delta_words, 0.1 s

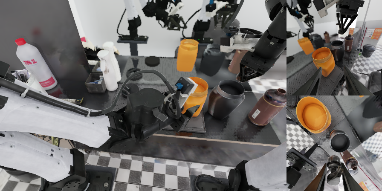R 299 298 360, -2 98 19, 72 -12 69, 32. L 124 346 301, 80 17 58, 57 10 -82, 50. Camera 539, -3 72 69, 100 4 0

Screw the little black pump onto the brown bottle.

R right 27 up 2 near 2 ccw 6 tipleft 1 close 6 L right 32 down 5 away 1 tipright 2 close 1
